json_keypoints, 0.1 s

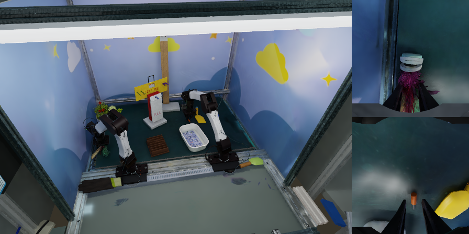R 438 -160 28, 1 0 -100, 37 -93 0, 33. L 251 511 20, 41 13 -90, 8 -99 -11, 30. Camera -795 143 1051, 77 -12 -62, -15 -99 0
{"right": {"points": [437.2, -160.4, 147.8, 428.5, -135.3, 27.7, 448.5, -184.8, 27.8]}, "left": {"points": [202.5, 495.0, 128.9, 253.3, 485.9, 17.7, 249.3, 535.8, 23.2]}}

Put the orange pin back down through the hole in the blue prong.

{"right": {"points": [438.5, -160.8, 137.7, 429.2, -135.4, 17.8, 449.1, -184.9, 17.7]}, "left": {"points": [202.5, 495.1, 128.9, 253.0, 490.9, 18.3, 249.8, 531.0, 22.7]}}
